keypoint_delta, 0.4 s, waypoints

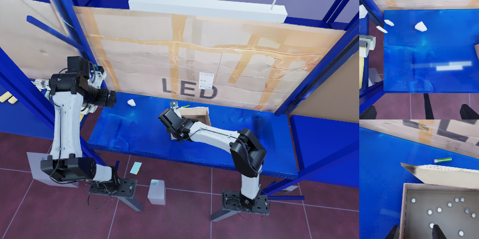R 1 801 502, -7 70 71, 99 -4 13, 38. L -301 619 488, 5 89 46, 99 1 -14, 95. Camera 938, 2 84 54, 100 -3 0

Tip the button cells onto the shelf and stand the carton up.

R473522510501483516493487512
